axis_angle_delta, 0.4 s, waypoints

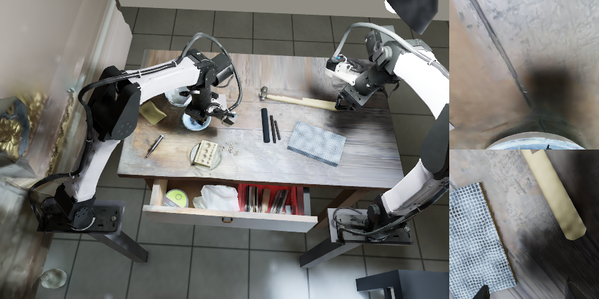R 340 -324 135, 17 23 -96, 78 -63 -1, 50. L 328 89 30, -1 1 -100, -91 41 2, 26. Camera -214 8 886, 45 1 -89, 3 -100 1

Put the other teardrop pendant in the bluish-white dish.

right position: 0.0 0.1 0.0; rotation: 0.36 0.77 0.53 0.7; gripper: 5.0
left position: -0.2 0.7 -0.1; rotation: 0.36 0.26 0.90 1.7; gripper: 4.1
